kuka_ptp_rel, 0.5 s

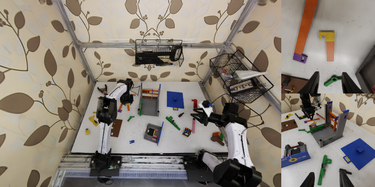R joints -26 59 52 -58 -62 -61, 245 -259 241, 57 70 -43, 78 -63 -1, 37. L joints -16 127 109 -72 0 -24, 418 189 73, 0 -1 -100, 15 -99 0, 38. Camera -127 70 889, 63 1 -78, 1 -100 -1

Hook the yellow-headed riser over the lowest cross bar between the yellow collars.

R: GRIP(37.5)
L: PTP_REL {A1 -0.08, A2 -0.08, A3 -0.28, A4 0.18, A5 0.00, A6 -0.08}
L: GRIP(39.2)
